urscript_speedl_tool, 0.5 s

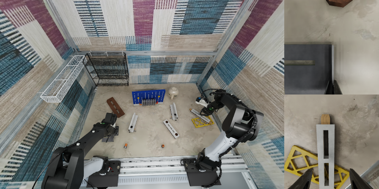R 494 733 408, -11 98 16, 76 -2 65, 61. L -227 780 265, -2 97 25, 100 1 2, 3. Camera 799, -1 77 63, 100 1 0

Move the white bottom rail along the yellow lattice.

speedl(in_tool([0.002, 0.001, 0.001, -0.01, 0.00, 0.01]), a=5) # right
rq_move(87) # right
speedl(in_tool([0.000, 0.000, 0.000, 0.00, 0.00, 0.00]), a=5) # left
rq_move(255) # left
